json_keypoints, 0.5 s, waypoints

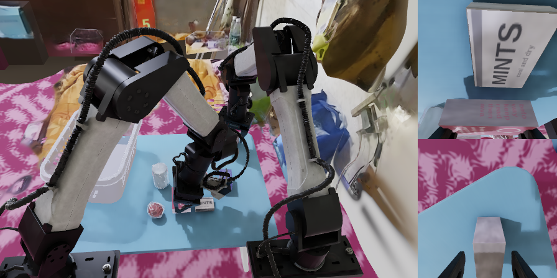R 441 -167 40, -1 0 -100, -45 -89 1, 51. L 218 10 29, 0 32 -95, -100 -2 -1, 63. Camera -249 0 666, 73 -9 -67, -9 -100 4
{"right": {"points": [442.0, -167.1, 159.6, 456.9, -135.6, 39.4, 424.7, -199.4, 39.9]}, "left": {"points": [217.9, -28.4, 142.9, 176.9, 9.3, 28.9, 259.7, 10.8, 29.6]}}

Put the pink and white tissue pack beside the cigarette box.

{"right": {"points": [439.0, -167.3, 145.5, 450.5, -140.3, 25.1, 423.1, -195.8, 26.0]}, "left": {"points": [212.0, -20.6, 128.4, 159.9, 20.3, 15.9, 262.6, 20.3, 15.4]}}
